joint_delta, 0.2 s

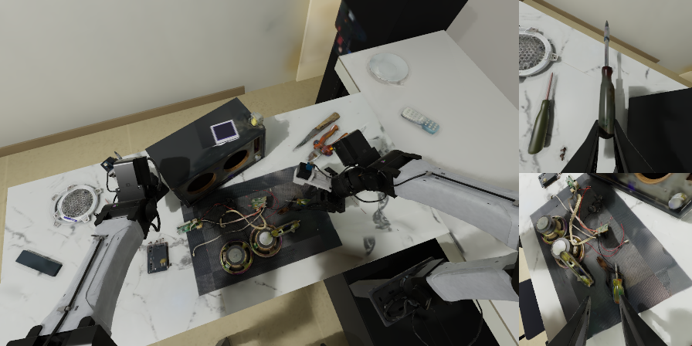R joints 9 91 52 -33 -32 -36, 305 -168 76, 18 57 -80, 79 -57 -23, 40. L joints -15 119 86 -21 -16 -32, 518 222 76, 61 13 -78, 34 -93 11, 20. Camera 171 40 720, 37 -17 -91, -41 -91 0

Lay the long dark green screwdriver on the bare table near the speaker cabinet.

R483498496503513492499 L506519485486477506480
